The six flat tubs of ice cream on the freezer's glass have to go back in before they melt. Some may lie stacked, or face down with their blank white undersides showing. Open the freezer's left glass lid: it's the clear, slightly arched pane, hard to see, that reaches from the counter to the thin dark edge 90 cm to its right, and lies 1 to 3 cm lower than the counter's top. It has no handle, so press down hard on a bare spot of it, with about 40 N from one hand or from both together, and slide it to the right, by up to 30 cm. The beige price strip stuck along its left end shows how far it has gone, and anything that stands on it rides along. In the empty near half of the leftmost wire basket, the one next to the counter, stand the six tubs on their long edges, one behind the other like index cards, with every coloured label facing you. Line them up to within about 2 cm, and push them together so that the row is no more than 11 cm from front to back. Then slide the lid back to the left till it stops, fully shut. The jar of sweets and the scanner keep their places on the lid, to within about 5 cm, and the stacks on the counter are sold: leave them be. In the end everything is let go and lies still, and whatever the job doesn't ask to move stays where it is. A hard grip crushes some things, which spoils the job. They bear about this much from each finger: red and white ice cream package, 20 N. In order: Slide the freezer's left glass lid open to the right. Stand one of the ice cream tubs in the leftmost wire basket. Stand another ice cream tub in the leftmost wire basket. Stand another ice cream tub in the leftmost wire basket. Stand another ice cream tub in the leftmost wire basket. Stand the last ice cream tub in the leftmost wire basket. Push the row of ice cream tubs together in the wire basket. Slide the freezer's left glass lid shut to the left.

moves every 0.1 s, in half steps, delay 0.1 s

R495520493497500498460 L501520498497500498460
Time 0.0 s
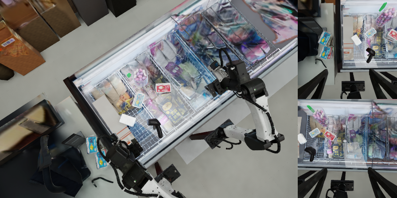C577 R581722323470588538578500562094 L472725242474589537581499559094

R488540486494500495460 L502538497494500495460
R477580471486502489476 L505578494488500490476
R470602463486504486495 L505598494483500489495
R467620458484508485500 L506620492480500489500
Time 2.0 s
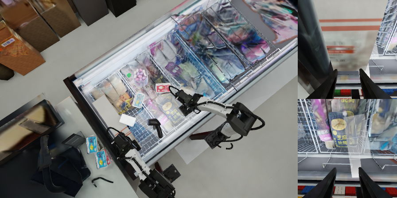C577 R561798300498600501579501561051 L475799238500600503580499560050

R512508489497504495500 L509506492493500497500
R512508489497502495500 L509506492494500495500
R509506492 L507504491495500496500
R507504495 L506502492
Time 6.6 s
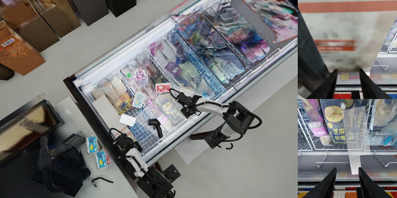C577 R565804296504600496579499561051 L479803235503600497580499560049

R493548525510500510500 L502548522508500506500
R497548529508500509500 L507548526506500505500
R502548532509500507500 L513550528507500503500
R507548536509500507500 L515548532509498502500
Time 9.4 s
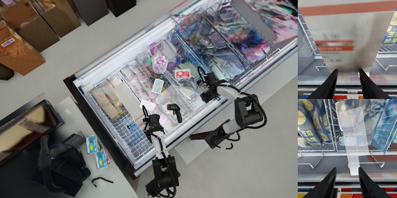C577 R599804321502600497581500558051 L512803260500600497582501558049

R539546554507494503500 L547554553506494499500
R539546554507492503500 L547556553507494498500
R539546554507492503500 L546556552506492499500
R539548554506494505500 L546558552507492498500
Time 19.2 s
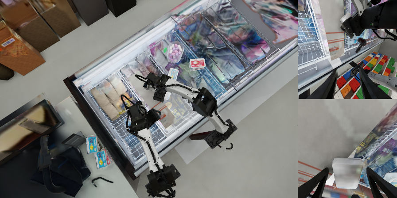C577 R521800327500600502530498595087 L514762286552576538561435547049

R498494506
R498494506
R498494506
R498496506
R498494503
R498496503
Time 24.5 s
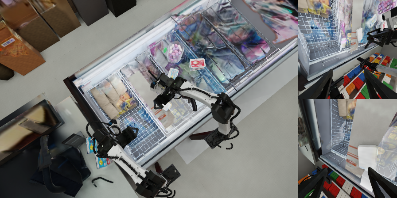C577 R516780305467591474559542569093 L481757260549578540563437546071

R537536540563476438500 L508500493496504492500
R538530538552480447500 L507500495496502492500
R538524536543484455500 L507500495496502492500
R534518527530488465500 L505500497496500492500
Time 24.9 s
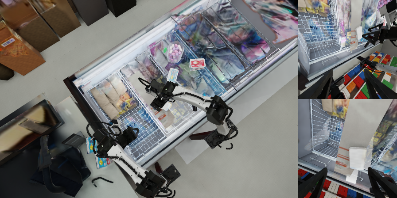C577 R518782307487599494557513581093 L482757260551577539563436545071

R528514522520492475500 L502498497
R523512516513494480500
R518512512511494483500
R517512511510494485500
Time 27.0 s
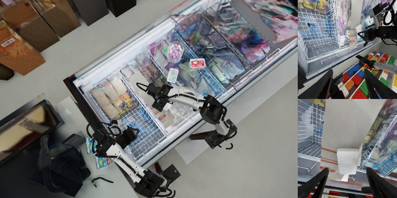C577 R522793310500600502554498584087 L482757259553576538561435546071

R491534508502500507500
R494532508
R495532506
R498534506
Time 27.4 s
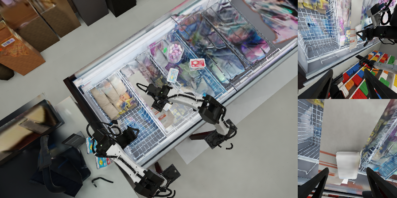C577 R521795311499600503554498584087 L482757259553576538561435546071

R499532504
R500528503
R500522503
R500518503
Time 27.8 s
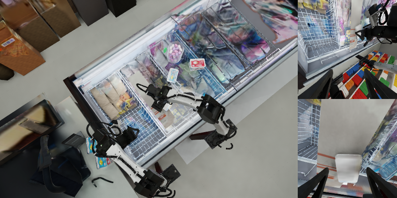C577 R521797311499600503554498584087 L482757259553576538561435546071

R499518504
R502518504
R500514503
R499508502
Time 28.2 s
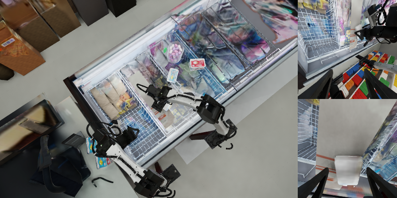C577 R521799311498600503554498584087 L482757259553576538561435546071

R496504502
hold
hold
hold
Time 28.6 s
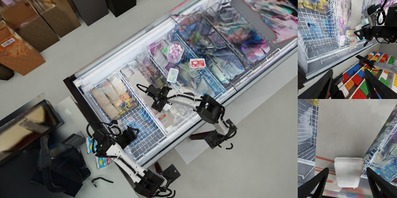C577 R520799311497600504554499584087 L482757259553576538561435546071

hold
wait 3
R501500498498502499478
R501498498500502500478
R500498500500502500489
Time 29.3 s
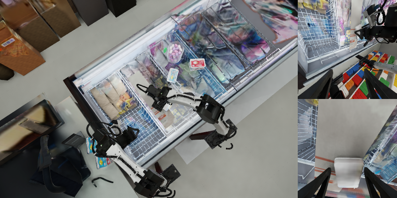C577 R520800311497600504554499584066 L482757259553576538561435546071

hold
R500498500500500500492
R500496500500500500492
hold
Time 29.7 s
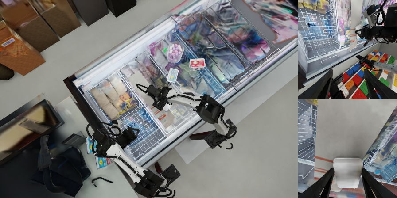C577 R520800311497600503554499584060 L482757259553576538561435546071

R500498500
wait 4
R505478497
R511458493
R514424486492504507500
R519388477483508515500
R506366467463518534500
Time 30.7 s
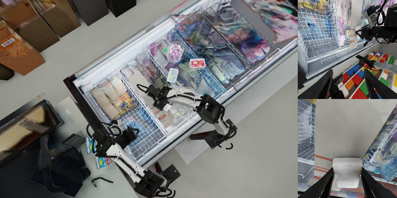C577 R522797310498600501554501584060 L482757259553576538561435546071

R493358461446528552500
R479384455431532560500
R474414446422534563500
R468446444422530563500 L516502512
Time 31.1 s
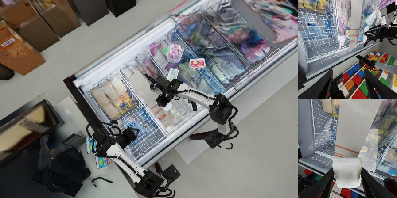C577 R522783307473593477563536569060 L482757259552576538561435546071

R455456451429528566500 L531506522
R447450468447522563500 L562510544
R444438481462518557500 L595512563
R449430493481510546500 L618508579
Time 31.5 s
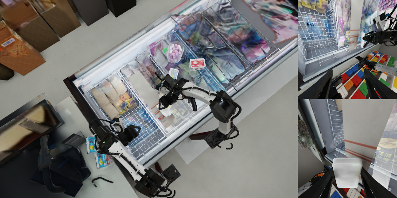C577 R521786300452575455562566543060 L489761265554577535560436548071

R460432499492504535500 L624498589507498503500
R470436502497502526500 L617500591509494505500
R479442501500502523500 L610504590507490503500
R483444502499500520500 L585518576506488502500
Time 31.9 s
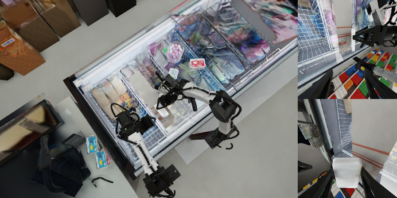C577 R517785300445570453558572538060 L510763278555577533562436545071

R484446500501500518500 L564528561507488503500
R489454501500500516500 L544540548507490503500
R490470502501500511500 L535550543506492505500
R494488501 L530550537508494506500
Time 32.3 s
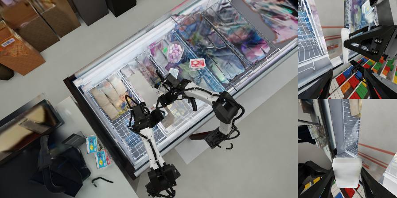C577 R516778300440565453552576538060 L520768286555576535560435547071

L525552533505496507500
L514542521502496507500
L503528515502498510500
L499518507502498510500
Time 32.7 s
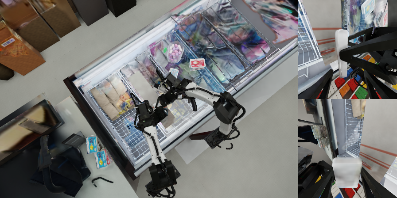C577 R515777300439564454552577538060 L523772289555575537559434547071

L498516503502500510500
R501504498 L499516502501500508470
R502504497 L499518502501500508470
R502504497 L500514500501500508485
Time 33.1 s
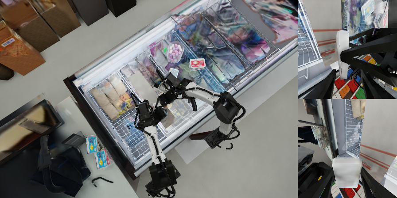C577 R515777300439564454552577538060 L523773290554575538559434547042

R502504497 L501510498
R502504497
R501504498
R501504498
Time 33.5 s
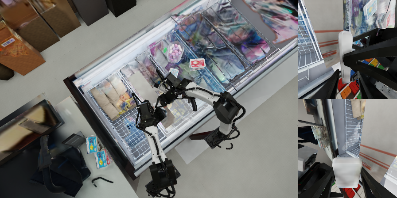C577 R515777300439564454552577538060 L523775290551577538561436547041

R501504498 L501496498
R502504497 L501496498
R501504498 L501496498
R503504500 L501496498
L501496498
L501496498
hold
L501496498
L501496498
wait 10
L500496500501500498477
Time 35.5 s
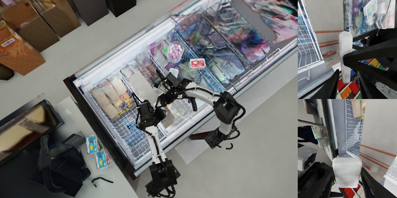C577 R515777300439564454551577539060 L523775290551577538561436547041

L500498500501500498477
L500498500501500498488
hold
L500498503501500498493
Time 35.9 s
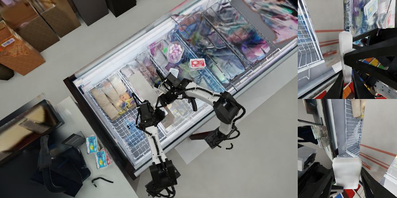C577 R515777300439564454552577538060 L523775290551577537561437547019

L500498503501500498493
L502496504
L502496504
R500500500501500498535 L502498504
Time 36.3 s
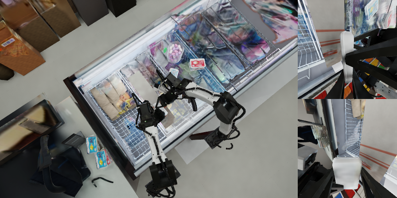C577 R515777300439564454552577538060 L523775289551578537561437548015

R500500500501500498535 L502498504501502498507
R512486510501500498519
R525472523
R539462541513490500500 L484502497496490502500
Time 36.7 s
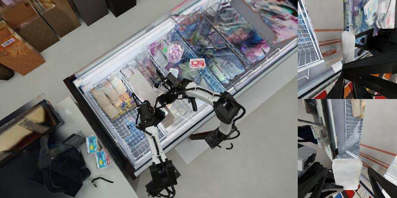C577 R517778300440565453552576538093 L523775289552577537560436547015

R547450563527478501500 L469504491490480502500
R540466568550458502500 L441506478479458504500
R535496562565442498500 L415512465468440508500
R536526552572430491500 L391520451456420511500
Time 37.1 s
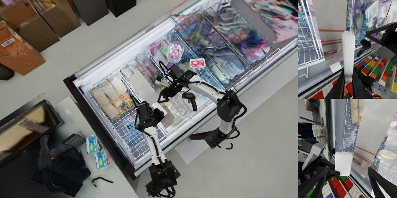C577 R520770312443572460542567561093 L518774289548578540553438558015

R537536553576424489500 L379526439447410512500
R538532558575418486500 L378544435440402511500
R538526564574414485500 L379556437437400511500
R539524567569408481500 L391582451437398511500
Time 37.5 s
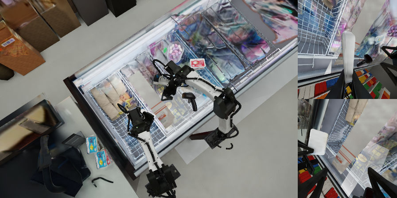C577 R524775321459587472516537592093 L501776283529587539523454586015

R544524566564406477500 L401606464436396510500
R548524564561404472500 L413642484436396510500
R551524564556402468500 L418662501438396514500
R551520564552400464500 L421666516445404517500
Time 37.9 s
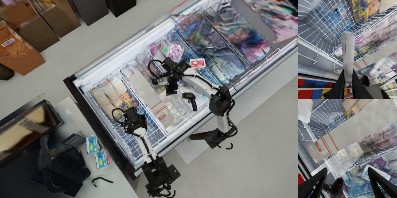C577 R528778332476596487474506596093 L492793280516597520479483596015

R550518566548400459500 L424662524453414521500
R553516565542398454500 L431658529461434520500
R552512562536398449500 L436658528467448519500
R552510557531404448500 L440660524472466516500
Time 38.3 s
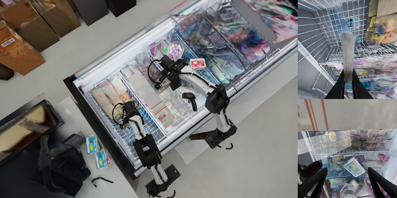C577 R533781343495600503432494573093 L483817287509599506448499585015

R551508551528410448500 L444662522476478514500
R544506538522428456500 L448652514478488511500
R533502532516444464500 L453640508478492511500
R522504520510464475500 L461610494480494509500
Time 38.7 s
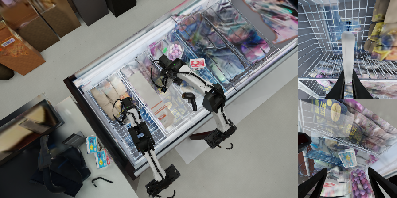C577 R539781349509598516410501543093 L477839296508600503443502582015

R516506512507478482500 L467588481480494509500
R509506507504488488500 L476560466478494508500
R506506505503494490500 L481544457478496508500
R505506504503496493500 L487536449477496507500
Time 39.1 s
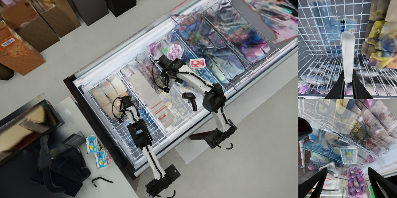C577 R540781350512598519407505535093 L475846300507600504442500582015

R505506504503498493500 L488536447477496507500
R503506502502500494500 L488536447477496507500
R503504502 L488536447477496507500
L492532450477496507500
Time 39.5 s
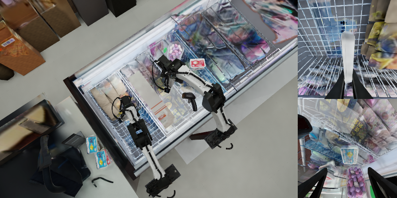C577 R540782351515597520406507534093 L474848298506600502442502581015

L493522461482496506500
R500494500 L496508479489498504500
R500494500 L497498495
R500494500 L496498502
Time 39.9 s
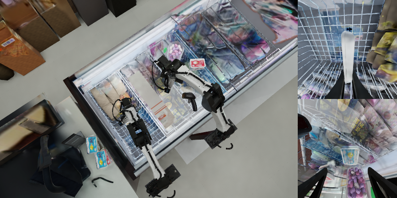C577 R540783351515597520406508534093 L473850293504600494441508580015

R500494500 L500498503
R501496498
hold
R502498497
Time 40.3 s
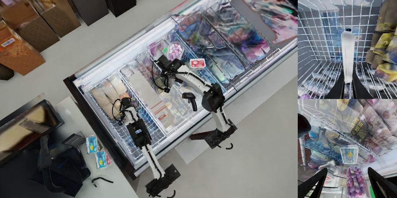C577 R540782351515597520406507534093 L473850293503600494441507580015

hold
hold
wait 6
R498516503500500503493 L502518501
R498534506501500506493 L502536501
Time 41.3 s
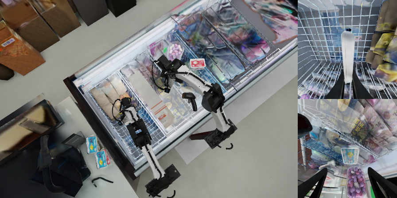C577 R540782351515597520406508534091 L473850293503600493441507580015

R496560512502500510495 L502558504
R492574517506500512500 L502566507504500501500
R484558523507498516500 L497554513506500502500
R480540528509498517500 L494544521509500505500
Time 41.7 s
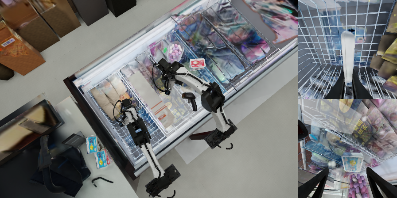C577 R542792350517597519407510534087 L475860290505599489441512580015

R480528528507500516500 L488534531513500506500
R487526523506500512500 L488530531513500506500
R492526517504498511500 L490524528512500504500
R496532512501498508500 L489520530512500504500
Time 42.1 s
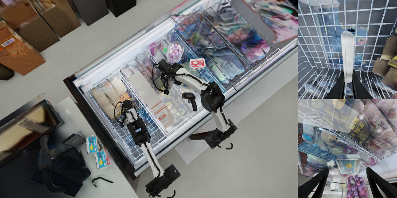C577 R540794352513597522406505535087 L474866291505599491441510580015

R497532510499498507500 L488514531513500506500
R496528512501498508500 L485510534515500507500
R495528509499498507500 L487510536515500507500
R497526507499498507500 L486510537515500507500
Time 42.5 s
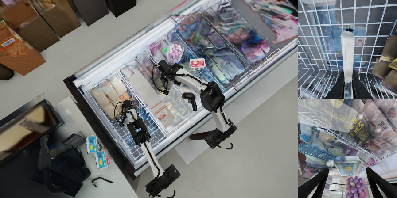C577 R540796352513597523406504535087 L473867293503600494441507580015

R495522509499498507500 L487512536515500507500
R497522507498498506500 L488508531513500506500
R498520506498498506500 L492504527512500504500
R498520506498498506500 L491502524510500503500
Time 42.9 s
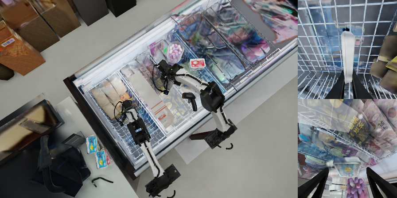C577 R540796352512597523406503535087 L473869294502600496440505580015

R499520504 L491500524510500503500
R499514504 L491500524510500503500
R498510503 L492500522509500505500
R497506500 L494500521507500503500
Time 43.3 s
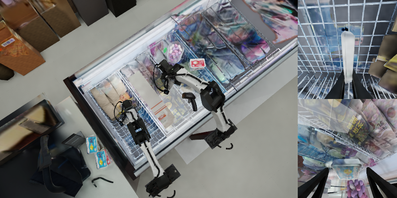C577 R539797353509597523406501534087 L472869296501600498440503580015

R501506498 L496500515506500502500
R502504497 L498500509
hold
hold
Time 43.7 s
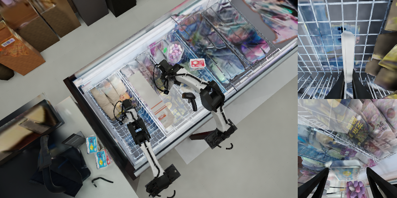C577 R539798353509597522406501534087 L471869298500600500440500580015

L504502498
L505502497
L504500498
L504500498
L504500498
L504500498
L504500498
L502500497
L502500497
L502500497
L502500497
L502500497
L502500497
L502500497
R500498500500500500479 L502500497498500499514
R500498500500500500479 L502500497498500499508
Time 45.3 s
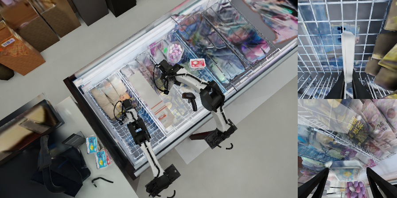C577 R540798353509597522406501534077 L471869298500600500440500580020

R500498500500500500489
hold
R500498500500500500490 L520500513502506501500
R500498500500500500490 L542500528503512502500
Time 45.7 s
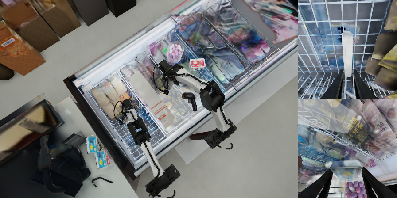C577 R540798353509597522406501534062 L471869298500600500441500580023

R500498500500500500495 L562500544507518503500
L569500555510520503500
R504480495 L539466547510512503500
R506460492 L504434537510504503500
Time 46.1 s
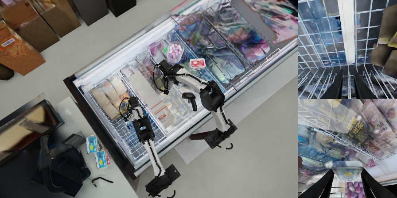C577 R540798353509597522406501534060 L483869303500600501450499586023

R504436475495512503507 L487386513507500503500
R503410458488524508500 L485336509511500506500
R486410438477548520500 L486306492515500507500
R463416427472570532500 L491300480519500508500
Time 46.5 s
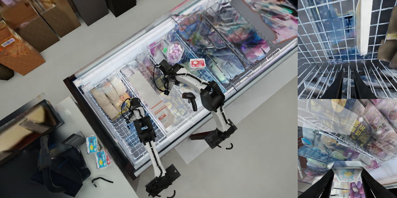C577 R541796349511598515409504542060 L486856296502600497449503586023

R451430417466584537500 L497318456518502507540
R500500500500500500500 L500500500500500500540
R500500500500500500500 L500500500500500500529
R502498510504494498500 L473530568513500506509
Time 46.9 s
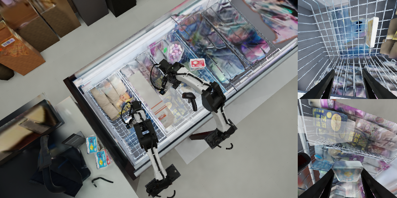C577 R538793343506600505418502557060 L486847292502600497449504586067

R498498503 L493518515
R499496504 L497502507
R499496504 L495500509
R499496504 L495500509
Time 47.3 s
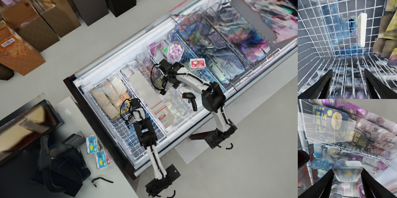C577 R538793343506600505418502557060 L486849293502600497449503586071

R492494494498512503500 L487486497
R487490484492522507500 L477472487
R476482463481542511500 L478436470
R465474444472560516500 L481396457
R455468425459576519500 L482344462513504503500
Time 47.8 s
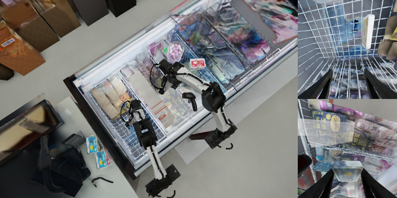C577 R537792341503600500428502570060 L487848285504600492449509586071

R450466412451588520500 L486314473519508505500
R446462401443592516500 L496308473526526503500
R443458395440594514500 L506318467527540498500
R443452395437594508500 L514326460533560493500
